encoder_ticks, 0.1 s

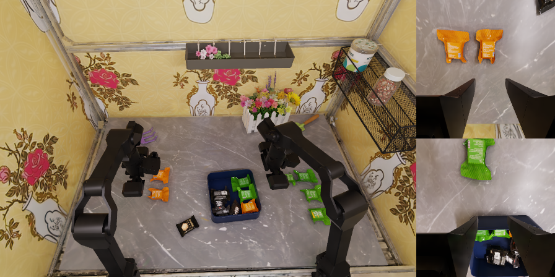R joints 20 111 94 -73 -2 106, 344 -175 106, 0 3 -100, -100 -7 0, 44. L joints -2 102 87 -75 0 88, 324 295 125, 0 0 -100, -100 0 0, 44. Camera -116 53 898, 63 -1 -78, -3 -100 -1
2272,3311,3121,1218,2030,3254,44,2025,3206,3035,1192,2046,3046,44

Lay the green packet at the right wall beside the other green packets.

2383,3320,3127,1219,2041,3349,44,2025,3206,3035,1192,2046,3046,44
